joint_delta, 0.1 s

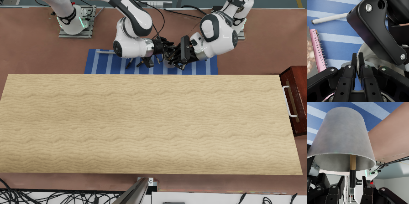R joints 34 28 24 -112 77 138 52, 265 127 182, -41 74 -53, -87 -49 0, 36. L joints -20 7 -19 -142 -83 145 120, 343 113 147, -10 -71 -69, -99 0 14, 7. Camera 880 27 1034, -32 -1 -95, -1 100 -1

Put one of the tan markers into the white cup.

R491470494483484483516501 L500500500500500500500494
